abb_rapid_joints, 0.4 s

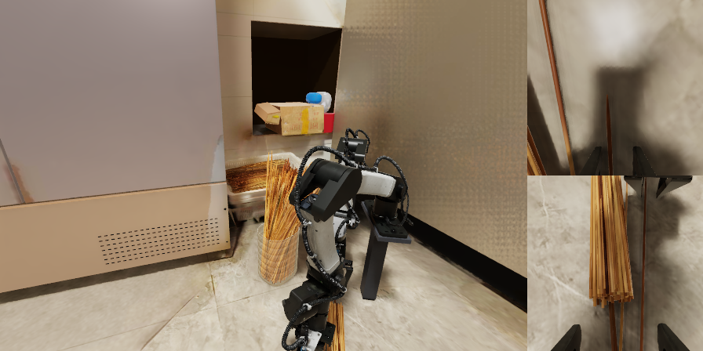R joints 74 168 81 42 -6 -3, 122 277 66, 8 71 -70, 99 -15 -4, 59. L joints 47 162 56 29 -4 -25, 203 467 14, 9 20 -97, 95 -30 2, 25. Camera 252 908 681, 15 -92 -35, -99 -16 0
T_ROB_R: MoveAbsJ [74.2,167.6,80.9,41.7,-6.5,-3.2], vmax, fine, tool0;
T_ROB_R: g_MoveTo 59.4;
T_ROB_L: MoveAbsJ [47.2,161.9,55.8,28.5,-4.3,-24.9], vmax, fine, tool0;
T_ROB_L: g_MoveTo 24.6;

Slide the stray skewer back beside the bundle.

T_ROB_R: MoveAbsJ [74.1,166.9,81.4,41.8,-6.9,-5.3], vmax, fine, tool0;
T_ROB_R: g_MoveTo 60.3;
T_ROB_L: MoveAbsJ [46.6,164.5,56.1,30.8,-6.4,-26.1], vmax, fine, tool0;
T_ROB_L: g_MoveTo 24.3;
